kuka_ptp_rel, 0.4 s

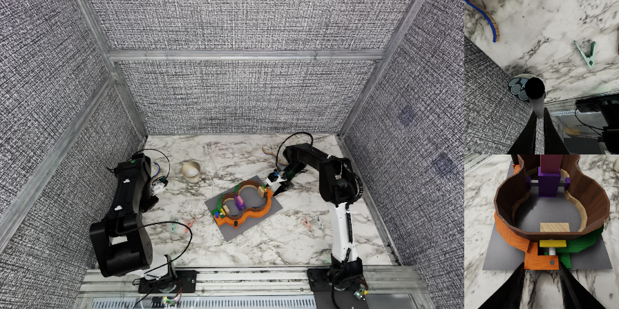R joints 11 136 103 -73 -42 -115, 361 -114 33, -33 62 -71, 87 49 2, 47. L joints 15 85 68 -75 -17 47, 223 414 139, -10 28 -96, -55 -81 -18, 8. Camera -127 75 880, 64 -1 -77, -1 -100 0

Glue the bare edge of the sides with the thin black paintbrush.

R: GRIP(2.4)
L: PTP_REL {A1 4.34, A2 5.30, A3 2.02, A4 -1.69, A5 -3.69, A6 4.27}
L: GRIP(0.0)
